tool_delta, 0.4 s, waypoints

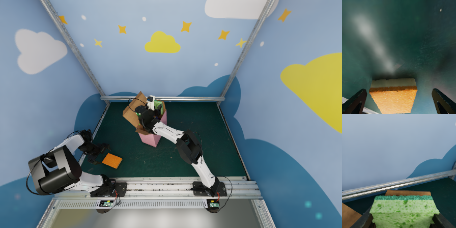R -90 544 535, 35 7 93, 94 -6 -35, 61. L -452 769 241, 20 98 -3, 32 -4 95, 92. Camera 800, 1 78 63, 100 -2 0

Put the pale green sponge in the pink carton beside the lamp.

R516503495501500504499 L489489514504492499501
